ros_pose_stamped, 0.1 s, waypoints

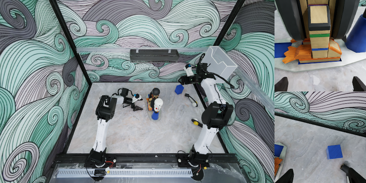R 536 -320 242, 68 22 -69, 28 -96 -3, 80. L 433 25 38, -1 -94 -34, -100 1 1, 98. Camera -138 68 869, 66 -1 -75, 0 -100 0
right_pose: {position: {x: 0.5357, y: -0.3205, z: 0.2423}, orientation: {x: -0.912, y: -0.125, z: -0.385, w: 0.069}}
right_gripper: {position: 0.0798}
left_pose: {position: {x: 0.4327, y: 0.0249, z: 0.0378}, orientation: {x: 0.578, y: -0.581, z: 0.401, w: 0.409}}
left_gripper: {position: 0.0977}

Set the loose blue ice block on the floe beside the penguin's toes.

right_pose: {position: {x: 0.5505, y: -0.3367, z: 0.1924}, orientation: {x: -0.924, y: -0.126, z: -0.349, w: 0.095}}
left_pose: {position: {x: 0.4329, y: 0.0249, z: 0.0382}, orientation: {x: 0.580, y: -0.583, z: 0.402, w: 0.404}}
left_gripper: {position: 0.0982}
